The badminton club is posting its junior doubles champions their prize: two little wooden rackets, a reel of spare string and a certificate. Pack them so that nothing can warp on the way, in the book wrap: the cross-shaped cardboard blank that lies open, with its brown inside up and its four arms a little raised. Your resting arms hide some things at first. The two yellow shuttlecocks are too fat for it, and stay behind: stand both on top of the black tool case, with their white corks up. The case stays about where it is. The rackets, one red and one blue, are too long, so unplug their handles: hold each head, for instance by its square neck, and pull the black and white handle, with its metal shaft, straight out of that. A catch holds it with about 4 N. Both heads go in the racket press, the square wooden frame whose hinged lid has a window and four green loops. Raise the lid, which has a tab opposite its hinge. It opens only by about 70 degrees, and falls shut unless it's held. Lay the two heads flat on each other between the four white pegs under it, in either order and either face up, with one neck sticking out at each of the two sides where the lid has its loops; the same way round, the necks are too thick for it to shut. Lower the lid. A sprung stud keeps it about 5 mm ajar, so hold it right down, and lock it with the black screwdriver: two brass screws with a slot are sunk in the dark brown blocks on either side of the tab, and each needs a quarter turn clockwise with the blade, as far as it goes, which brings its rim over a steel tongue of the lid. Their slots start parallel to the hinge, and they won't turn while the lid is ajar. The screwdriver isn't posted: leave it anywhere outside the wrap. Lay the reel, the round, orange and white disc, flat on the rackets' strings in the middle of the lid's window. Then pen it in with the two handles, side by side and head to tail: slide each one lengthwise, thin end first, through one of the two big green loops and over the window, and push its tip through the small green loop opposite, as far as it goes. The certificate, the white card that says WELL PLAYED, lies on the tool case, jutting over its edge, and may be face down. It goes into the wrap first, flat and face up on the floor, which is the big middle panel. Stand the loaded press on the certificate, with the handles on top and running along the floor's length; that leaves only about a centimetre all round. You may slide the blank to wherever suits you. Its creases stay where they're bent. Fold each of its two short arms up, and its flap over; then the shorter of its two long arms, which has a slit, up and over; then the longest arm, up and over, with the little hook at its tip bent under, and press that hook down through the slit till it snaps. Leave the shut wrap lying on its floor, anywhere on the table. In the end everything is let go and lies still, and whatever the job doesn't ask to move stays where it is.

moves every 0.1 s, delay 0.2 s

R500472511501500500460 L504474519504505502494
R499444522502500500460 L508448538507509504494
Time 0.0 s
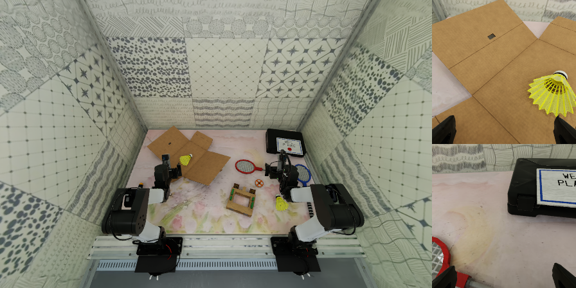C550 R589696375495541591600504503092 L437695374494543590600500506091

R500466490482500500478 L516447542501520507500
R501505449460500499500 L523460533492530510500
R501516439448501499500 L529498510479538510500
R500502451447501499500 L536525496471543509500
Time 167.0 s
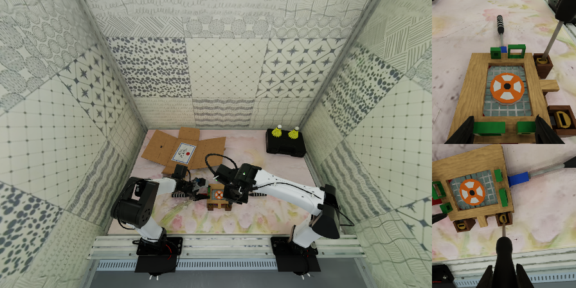C550 R522677314491599506595510472023 L495700332590543495494501400056

R499503501499507500490 L484538497493493520490
R498503500499506500490 L484538497493493519490
R498503500499505500490 L484538497493493520490
R498503500499505500490 L484538497493493520490
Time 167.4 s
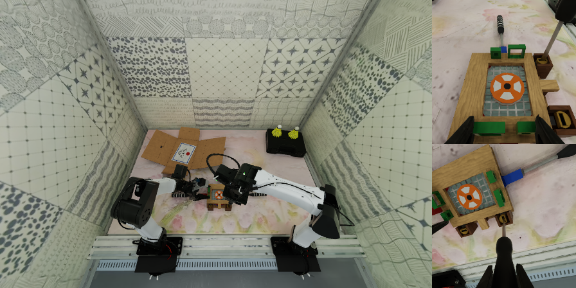C550 R521677314491599506593511465023 L495700332590543495494501400056

R498503500499504500490 L484538497493493520490
R498503500499504500490 L484538497493493520490
R498503500499504500490 L486533498494494517490
R498503500499504500490 L488528498495495514490
R498503500499504500490 L493517499496497509490
R498503500499504500490 L497506500498499503490
R498500500499501500490 L498504500499499502528
R498497501499498500490 L499502500499500501528
R498488501499496500490 L496500500499500501519
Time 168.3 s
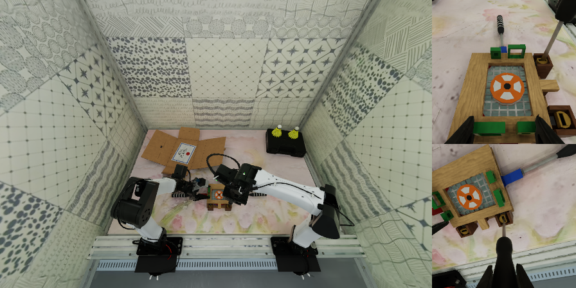C550 R521677314491599506593511465023 L495700332590543495494500400064

R497480502500495501490 L494497499
R497478502500494501490 L480492500497499500473
R497477501501493502490 L467487502495498500473
R492482501502480501490 L452483505489495500485
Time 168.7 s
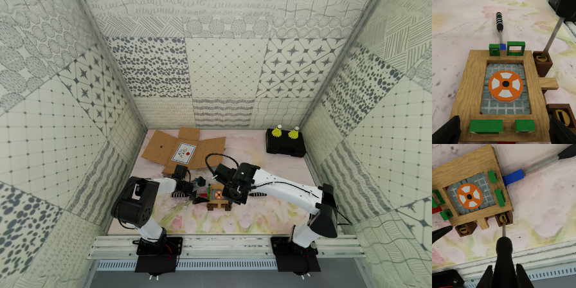C550 R521675315492600505594509468023 L494701331589545494494498400071

R488488501503468499490 L447482500482494499500
R482491501504454497490 L444486493475493498500
R479492501506445497490 L445487486471493497500
R477491498506438497490 L457486483474495496500
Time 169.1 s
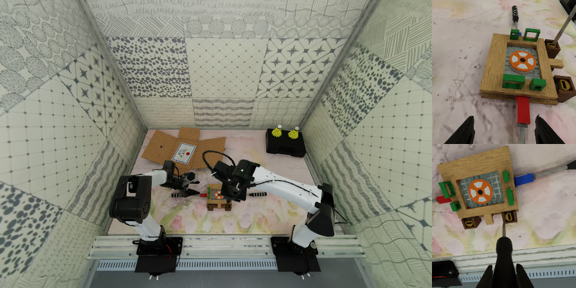C550 R518673316491599505599510490023 L476698338588547500506488401056

R477490498507435497490 L468485483478497497500
R476489499507434497490 L484487483485501497500
R476490499508433497490 L494489485490502498500
R477490499508433497490 L499490487493502498500
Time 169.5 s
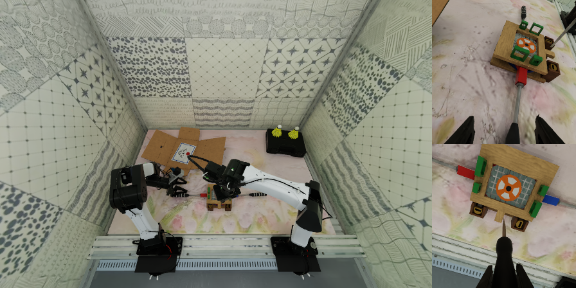C550 R510674316491600504588506547023 L463697337590544498514469406056

R478491499508432496490 L499491491494501499500
R479491500508436497490 L499492493495501499500
R480492500508439497490 L499492494496501499500
R487496499506454497490 L499493495497500499500
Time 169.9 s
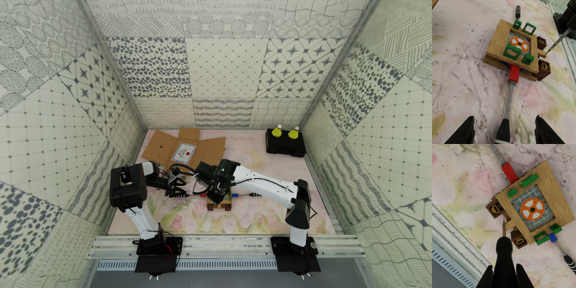C550 R503674317491599504544501590023 L464696335590544495512466407056

R492498499505468498490 L499495496497500499500
R497498499503481499490 L500496497
R497498499503489500490 L500497499
R497498499502493500490
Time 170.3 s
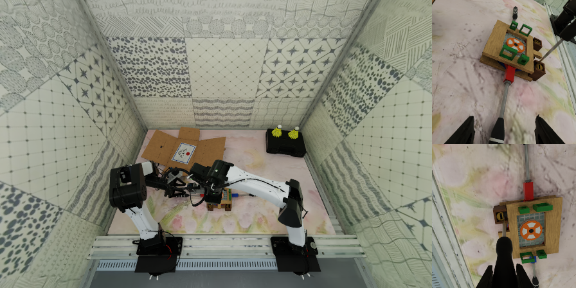C550 R500675317492600504509497600023 L463695334590543494511463408056

R498497499502495500490
R498496499501497501490
R498496498501497501490
R498496498
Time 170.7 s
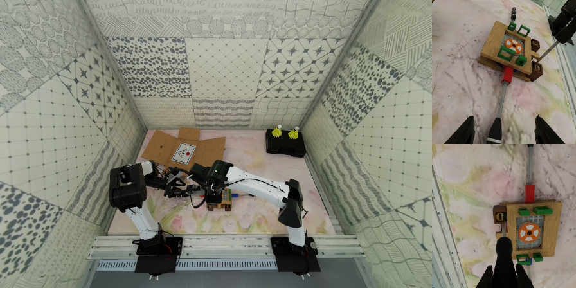C550 R500676317492600505505496600023 L463694334590543493511463408056

R498495498
R498494498
R498494499
R499495500
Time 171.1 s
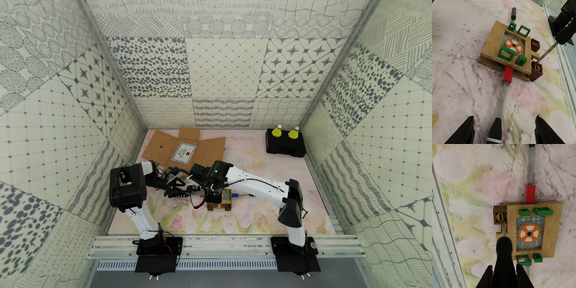C550 R499676317492600505504496600023 L463694334590543493511463408056

R499494500
R499495500
R500496500
hold
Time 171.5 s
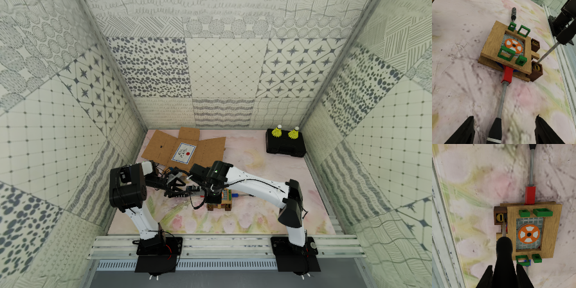C550 R499675317491599505503495600023 L463694334590543493511463408056

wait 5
R500500499
R500500498
R500500497
R501500497
R501500497
R501500498
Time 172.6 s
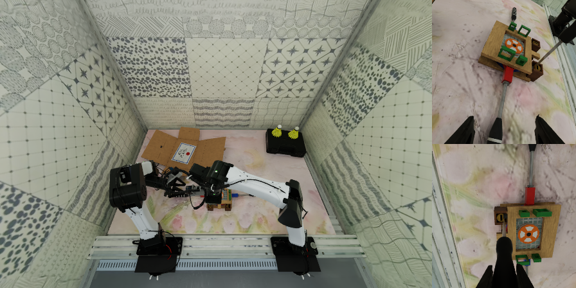C550 R499675316491599505502495600023 L463694334590543494511463408056

R501500498
R502500498
R502500499
hold
R500498500
R500498500
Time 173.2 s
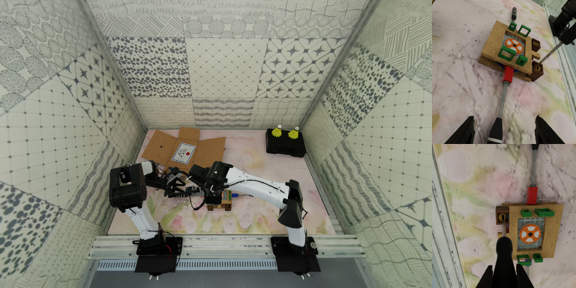C550 R499675316492600505502495600023 L463694334590543494511463408056

hold
hold
hold
hold
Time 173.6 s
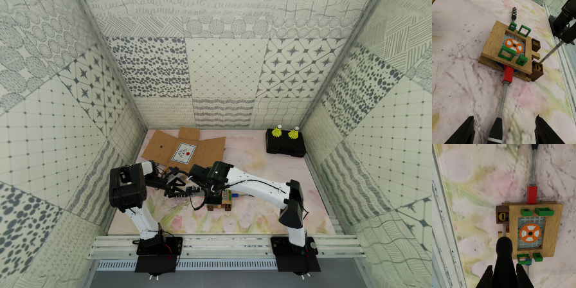C550 R499675316491599505502495600023 L463694334590543494511463408056

hold
R499500500
R499499499
hold
R499498499
R499498500
R499498500
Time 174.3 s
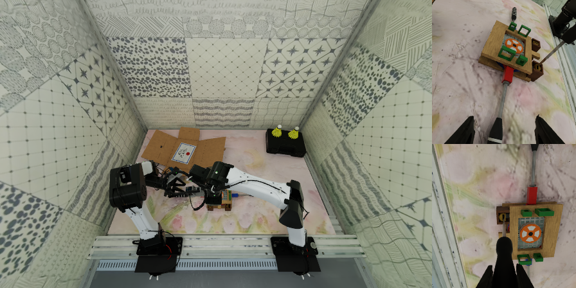C550 R499675315491599505503495600023 L463694334590543494511463408056

R499498501
hold
R499498501
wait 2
R501502500
R501503500
